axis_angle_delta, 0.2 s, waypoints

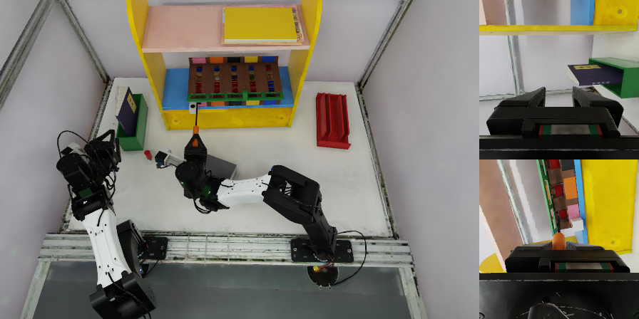R 298 110 212, 100 6 -3, -4 17 -98, 18. L 270 349 258, 99 -8 -15, -15 1 -99, 35. Camera -198 -24 969, 49 -1 -87, 1 -100 1

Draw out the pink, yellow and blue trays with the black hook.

right position: 0.7 0.3 -1.0; rotation: -0.95 0.32 0.04 1.7; gripper: 0.0
left position: 0.1 0.1 -0.7; rotation: 0.51 0.80 -0.33 1.1; gripper: 3.6
